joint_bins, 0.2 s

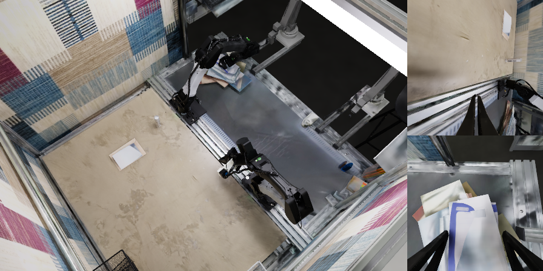R joints 174 119 92 -73 -37 -101, -363 -372 93, 8 -62 -78, -100 -6 -5, 92. L joints -95 38 19 -29 -29 -96, 60 84 96, 40 -64 -66, 4 -71 71, 4. Camera 485 467 1491, -28 -35 -89, -77 63 0

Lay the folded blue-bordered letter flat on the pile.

128 127 144 111 128 128 255 128 128 128 128 128 128 10
